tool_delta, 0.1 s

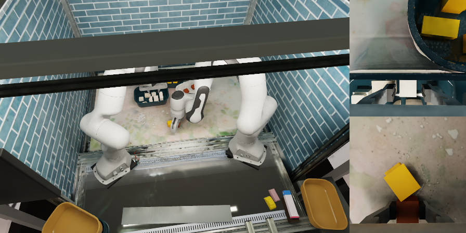R 16 1170 796, -1 100 -1, 29 1 96, 32. L -154 1157 1072, -1 100 -1, 99 1 16, 44. Camera 1191, 0 81 59, 100 0 0

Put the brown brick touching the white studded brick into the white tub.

R501500500500500500508 L500500500499501500501
